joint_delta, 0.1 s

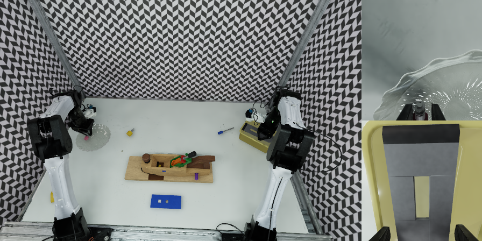R joints -18 136 127 -80 -6 -75, 449 -431 83, 4 8 -100, 84 -55 -1, 68. L joints 17 139 121 -71 0 25, 453 441 26, 0 0 -100, -15 -99 0, 21. Camera -110 -51 817, 65 2 -76, 4 -100 1

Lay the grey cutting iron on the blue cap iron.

R500500501501502499501 L500502497502500501501
